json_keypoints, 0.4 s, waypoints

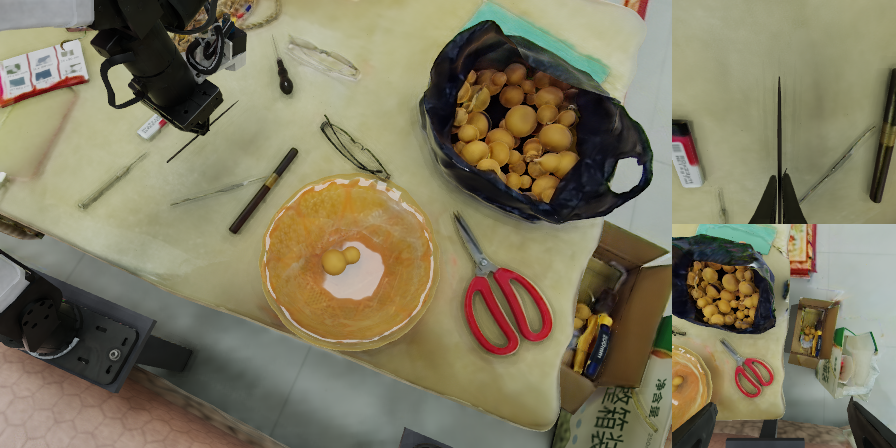R 279 -329 313, 48 0 -88, -1 -100 -1, 92. L 308 228 61, 8 -6 -99, -29 -96 4, 3. Camera 49 -79 576, 35 14 -93, 37 -93 0
{"right": {"points": [221.2, -328.9, 417.9, 279.8, -273.0, 313.3, 278.6, -384.8, 312.6]}, "left": {"points": [298.3, 235.3, 180.3, 304.5, 216.8, 61.3, 311.0, 238.5, 60.4]}}

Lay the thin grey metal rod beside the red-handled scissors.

{"right": {"points": [221.2, -328.9, 418.1, 279.9, -273.1, 313.4, 278.7, -384.9, 312.8]}, "left": {"points": [302.6, 234.9, 219.4, 320.6, 217.2, 101.7, 326.3, 236.3, 101.4]}}
